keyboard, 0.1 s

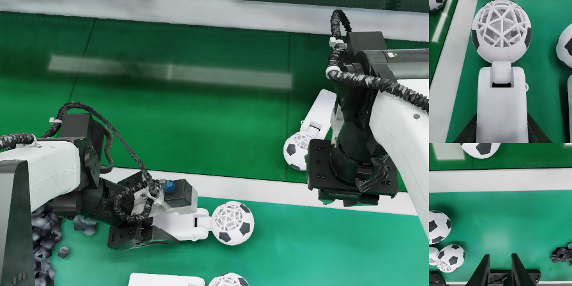R 163 577 265, 0 100 -1, 99 0 -11, 24. L -66 681 266, 69 72 0, -2 1 -100, 44. Camera 709, 0 85 52, 100 0 0

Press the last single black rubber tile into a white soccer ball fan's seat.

R> x1 L> f1 x41
